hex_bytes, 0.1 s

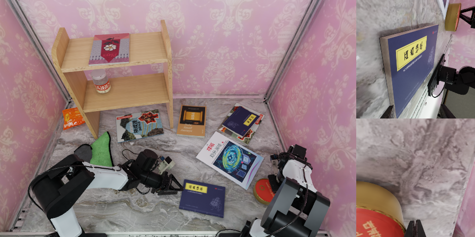R 422 838 313, 25 97 4, 97 -25 5, 0. L 0 826 303, 86 47 -19, 47 -88 -7, 49. Camera 877, 0 78 63, 100 0 0

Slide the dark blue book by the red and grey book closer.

8018477B98038177F5FFF80080080080080080074D
